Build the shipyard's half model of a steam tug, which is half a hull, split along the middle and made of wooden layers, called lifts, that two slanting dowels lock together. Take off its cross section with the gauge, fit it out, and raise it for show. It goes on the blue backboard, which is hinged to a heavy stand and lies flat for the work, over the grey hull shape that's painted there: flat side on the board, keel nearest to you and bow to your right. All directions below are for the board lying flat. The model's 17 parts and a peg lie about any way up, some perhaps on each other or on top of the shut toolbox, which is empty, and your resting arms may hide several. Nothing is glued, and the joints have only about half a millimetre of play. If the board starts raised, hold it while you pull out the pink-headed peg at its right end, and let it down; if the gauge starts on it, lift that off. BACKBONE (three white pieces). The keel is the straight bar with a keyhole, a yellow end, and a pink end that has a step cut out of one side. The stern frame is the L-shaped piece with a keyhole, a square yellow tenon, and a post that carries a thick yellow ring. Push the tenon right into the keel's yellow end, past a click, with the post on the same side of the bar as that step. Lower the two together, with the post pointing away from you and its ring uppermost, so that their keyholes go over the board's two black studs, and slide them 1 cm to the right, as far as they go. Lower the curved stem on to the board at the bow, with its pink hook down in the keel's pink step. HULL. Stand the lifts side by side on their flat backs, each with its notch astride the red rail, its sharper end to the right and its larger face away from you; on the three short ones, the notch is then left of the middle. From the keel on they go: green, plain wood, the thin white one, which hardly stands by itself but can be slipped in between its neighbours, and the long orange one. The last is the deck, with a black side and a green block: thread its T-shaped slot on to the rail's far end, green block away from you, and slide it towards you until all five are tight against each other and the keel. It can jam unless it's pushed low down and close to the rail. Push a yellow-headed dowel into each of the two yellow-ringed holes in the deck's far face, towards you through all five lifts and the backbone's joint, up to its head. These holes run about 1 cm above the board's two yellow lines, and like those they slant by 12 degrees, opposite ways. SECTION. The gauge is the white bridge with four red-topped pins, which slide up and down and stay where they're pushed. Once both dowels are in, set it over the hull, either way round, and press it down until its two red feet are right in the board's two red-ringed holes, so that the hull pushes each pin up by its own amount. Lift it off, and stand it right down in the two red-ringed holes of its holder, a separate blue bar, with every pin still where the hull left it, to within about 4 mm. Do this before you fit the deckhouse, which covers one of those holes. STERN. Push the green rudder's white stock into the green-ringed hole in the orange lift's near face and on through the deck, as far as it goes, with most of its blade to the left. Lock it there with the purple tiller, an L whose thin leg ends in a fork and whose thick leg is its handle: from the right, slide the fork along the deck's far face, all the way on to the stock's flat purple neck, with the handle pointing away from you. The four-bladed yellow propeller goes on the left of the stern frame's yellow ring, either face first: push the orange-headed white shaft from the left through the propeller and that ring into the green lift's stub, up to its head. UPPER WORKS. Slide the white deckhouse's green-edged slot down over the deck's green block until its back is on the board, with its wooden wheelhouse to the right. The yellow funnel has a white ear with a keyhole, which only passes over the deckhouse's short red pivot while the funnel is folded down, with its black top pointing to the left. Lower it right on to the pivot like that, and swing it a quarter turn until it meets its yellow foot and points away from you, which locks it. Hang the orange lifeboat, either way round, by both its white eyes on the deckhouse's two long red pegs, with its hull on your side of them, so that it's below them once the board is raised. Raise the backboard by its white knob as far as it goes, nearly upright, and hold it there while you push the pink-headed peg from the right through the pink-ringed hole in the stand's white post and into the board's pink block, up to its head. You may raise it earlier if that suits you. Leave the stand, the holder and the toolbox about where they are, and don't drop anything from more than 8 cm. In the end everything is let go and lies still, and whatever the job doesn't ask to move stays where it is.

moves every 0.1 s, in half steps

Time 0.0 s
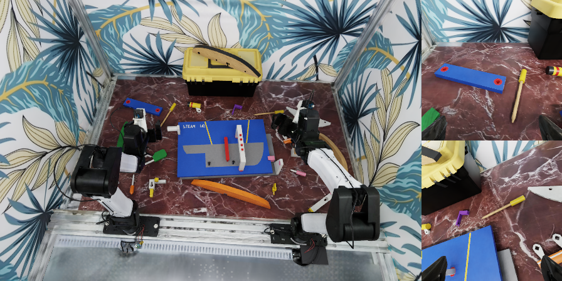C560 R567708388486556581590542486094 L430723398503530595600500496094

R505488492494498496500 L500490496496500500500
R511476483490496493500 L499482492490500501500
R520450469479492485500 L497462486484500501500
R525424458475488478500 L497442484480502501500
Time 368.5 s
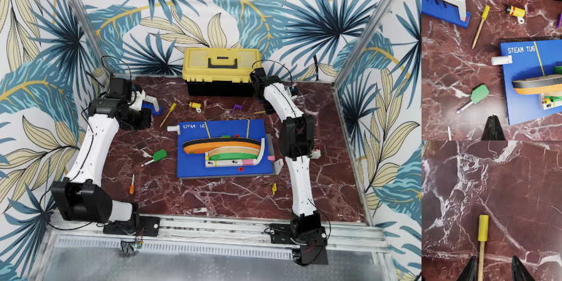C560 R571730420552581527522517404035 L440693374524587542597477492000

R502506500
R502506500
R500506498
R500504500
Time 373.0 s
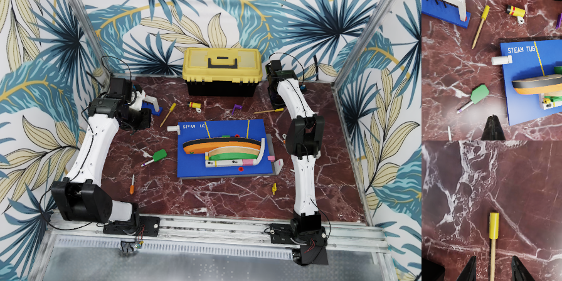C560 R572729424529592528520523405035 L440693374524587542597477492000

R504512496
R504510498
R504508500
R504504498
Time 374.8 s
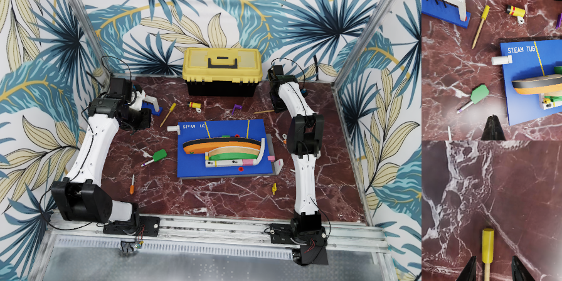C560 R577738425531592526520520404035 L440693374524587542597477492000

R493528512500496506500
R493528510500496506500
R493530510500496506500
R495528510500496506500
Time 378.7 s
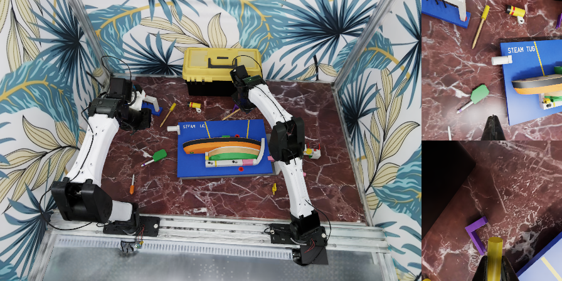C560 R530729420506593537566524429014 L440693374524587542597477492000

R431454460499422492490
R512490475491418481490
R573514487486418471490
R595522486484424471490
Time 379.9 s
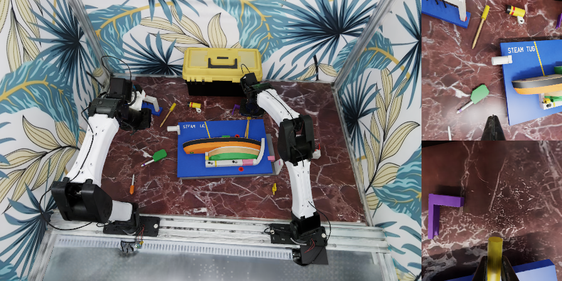C560 R540738415503596529598503481014 L440693374524587542597477492000

R496484472494496500490
R496486472492496501490
R496486472492498501490
R496488472492498501490
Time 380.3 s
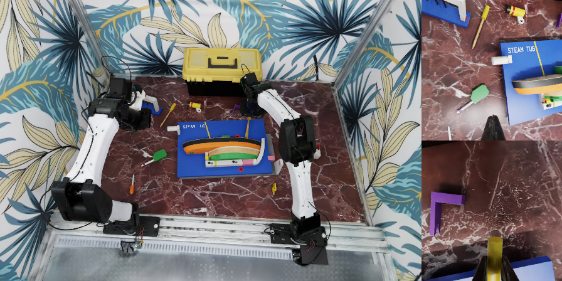C560 R540736412503596527598502482014 L440693374524587542597477492000

R497494478492498501490
R495496508
R497496522508502503490
R497498522508502501490
R497496520508502501490
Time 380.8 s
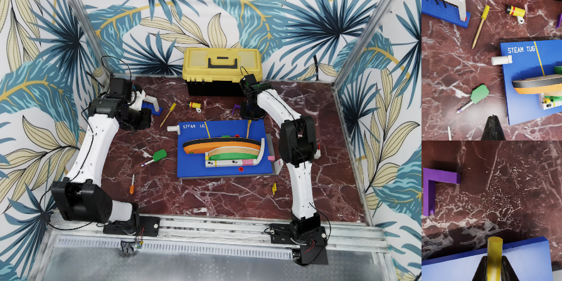C560 R540736408504597523599500483014 L440693374524587542597477492000

R497496520508502501490
R499498518506502502490
R499498518506502502490
R499502514
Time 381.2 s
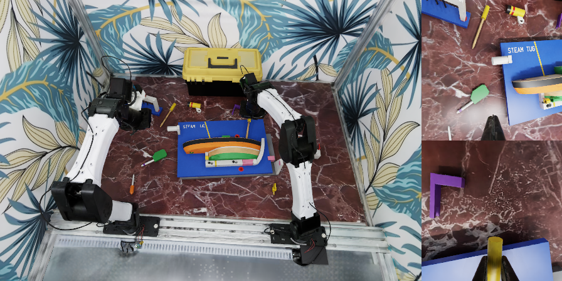C560 R539735410503597525599502483014 L440693374524587542597477492000

R501506510
R502508504
R504510502
R504510500
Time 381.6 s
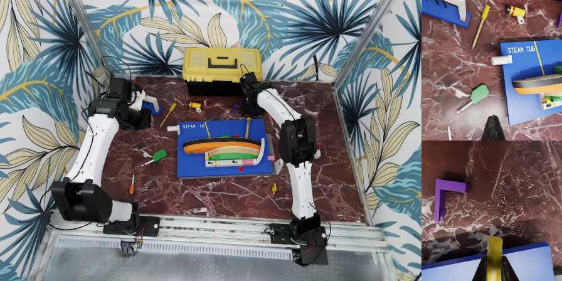C560 R539734411502596527599503483014 L440693374524587542597477492000

R504510498
R502510498
R502510498
R502510498
R502504498
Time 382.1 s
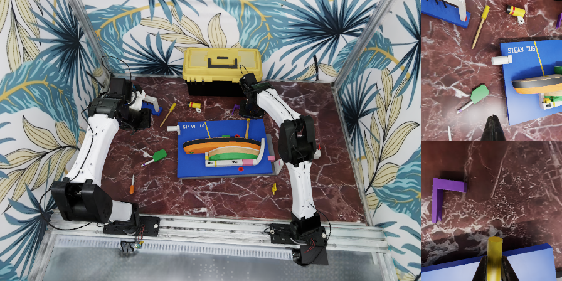C560 R539736411502597526599502483014 L440693374524587542597477492000

hold
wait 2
R502498494508500497490
R501498488514500497490
R503494488514500497490
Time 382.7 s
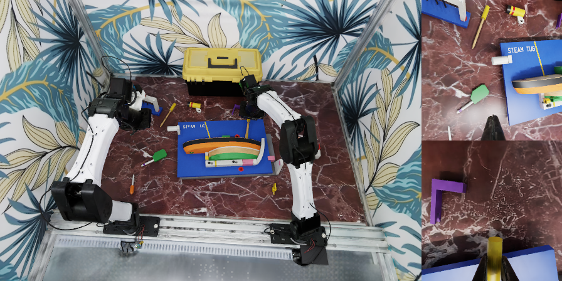C560 R539736411502595530598503483014 L440693374524587542597477492000

R503492492510500497490
R502492494
R501494492
R501494492
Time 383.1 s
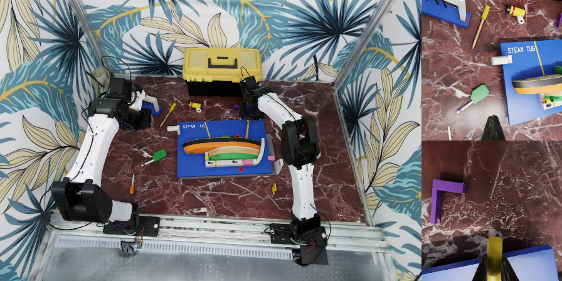C560 R539736411503595532598503483014 L440693374524587542597477492000

R501494490
R501494492
R501494492
R501494492
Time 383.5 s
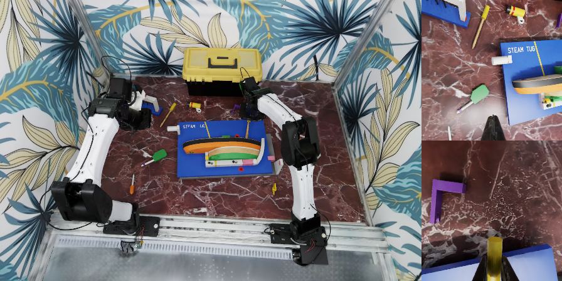C560 R539736410504594533598502483014 L440693374524587542597477492000

R501494492
R502494494
R500494496
R498494500
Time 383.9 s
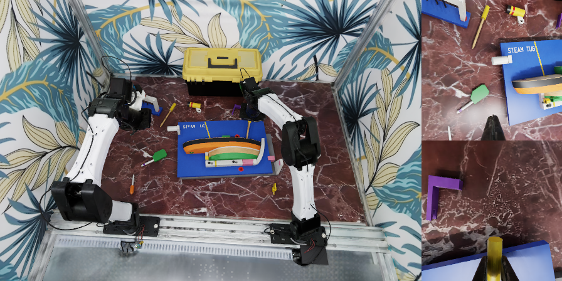C560 R540736409504595532598501483014 L440693374524587542597477492000

R496494502
R496494502
R496494504
R496494504
R496494504
R496494504
R496496504
R496496504
R496496504
R496496504
R496496504
R496496504
R496498504
R498498504
R498498504
R498498504
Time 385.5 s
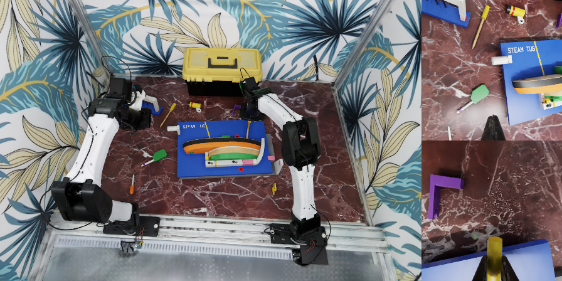C560 R540736409504595532598502483014 L440693374524587542597477492000

hold
hold
R500500500504496500490
R500502496508492497490
R499504492506492498490
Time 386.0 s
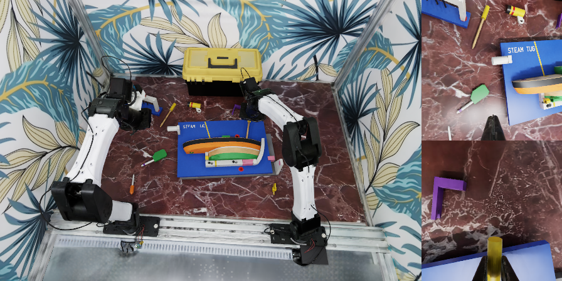C560 R539735409503594534599503484014 L440693374524587542597477492000

R499506490504494498490
R500506494
R503510492
R503510488
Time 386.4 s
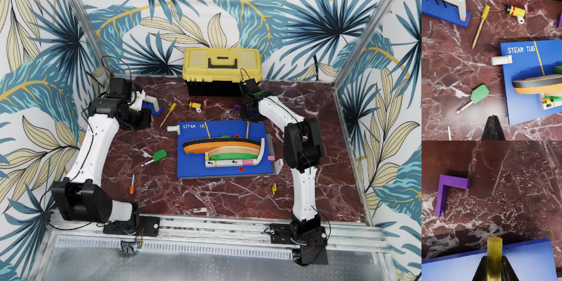C560 R539735409502593536599504485014 L440693374524587542597477492000

R503510486
R503510482
R501510480
R501512478
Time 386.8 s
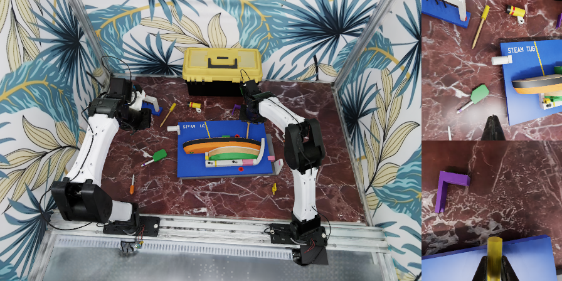C560 R539735407502593537599503486014 L440693374524587542597477492000

R501510478
R501510482
R501508486
R501508490
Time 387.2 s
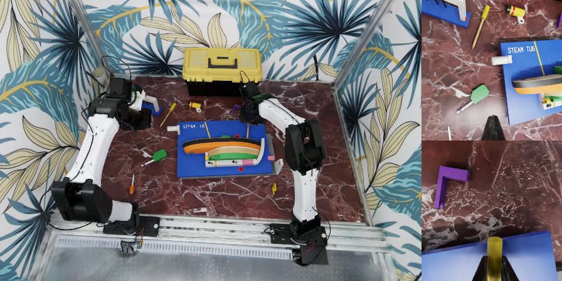C560 R539735406502593537599503487013 L440693374524587542597477492000

R501508490
R501510490
R501508490
R501508490
R501508492
R502508494
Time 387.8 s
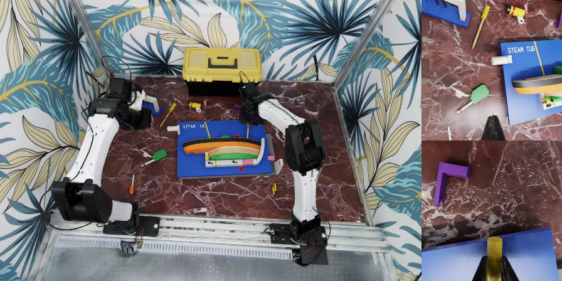C560 R538735405503593536599502487013 L440693374524587542597477492000

R504506496
R504506498
R502506498
R502506498
R502506498
R502506498
R502506498
R502506498
R502504498
R502504498
R502504498
R502504498
R502504498
R502504498
R502504498
R502504498
R505508478494500498508
R507512457488500499500
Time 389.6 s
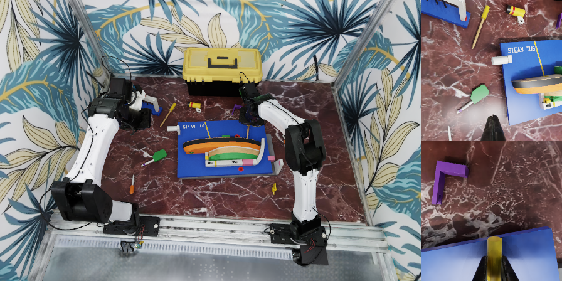C560 R539736404503593536599503486014 L440693374524587542597477492000

R498518442484498499500
R490522433480496497500
R482518439482496497500
R480514443484496499500
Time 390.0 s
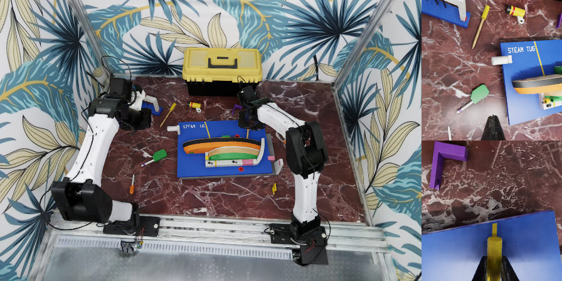C560 R537736400504594535599501486014 L440693374524587542597477492000

R492510444484498499500
R502508444484500501500
R508510441484500503500
R512514439484498501500
